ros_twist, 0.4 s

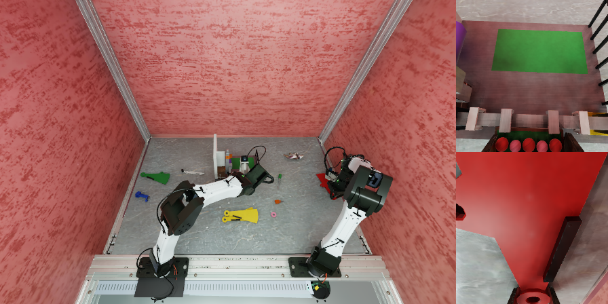R 314 -505 14, -18 -1 -98, 9 -100 0, 26. L 368 -25 116, 72 3 -69, 4 -100 -1, 51. Camera -126 56 892, 64 -1 -77, 0 -100 1

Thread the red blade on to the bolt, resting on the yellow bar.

right_twist: {linear: {x: 0.000, y: 0.000, z: 0.000}, angular: {x: 0.00, y: 0.00, z: 0.00}}
right_gripper: {position: 0.000}
left_twist: {linear: {x: -0.001, y: 0.003, z: -0.012}, angular: {x: 0.00, y: 0.00, z: 0.00}}
left_gripper: {position: 0.011}
